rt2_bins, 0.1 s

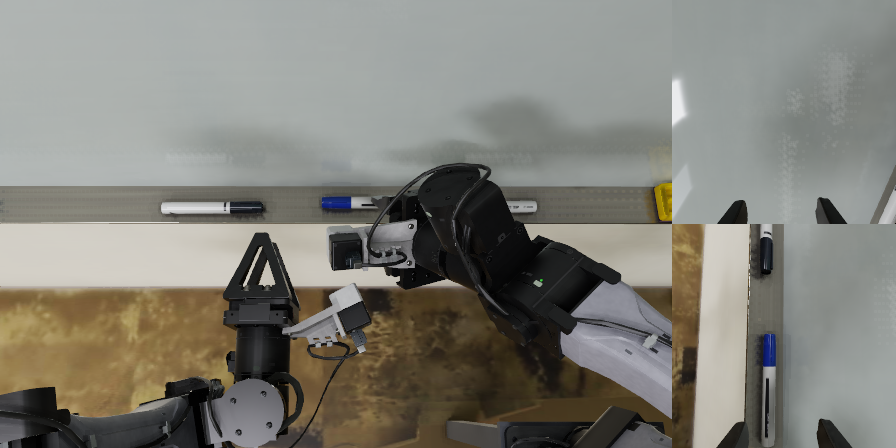R 271 -49 133, 48 51 -71, 82 1 57, 41. L 226 80 162, 100 -1 1, 1 -8 -100, 41. Camera 62 9 787, 29 -1 -96, 0 -100 1

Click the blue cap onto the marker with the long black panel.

0 128 128 128 128 128 128 141 128 128 128 128 128 128 139
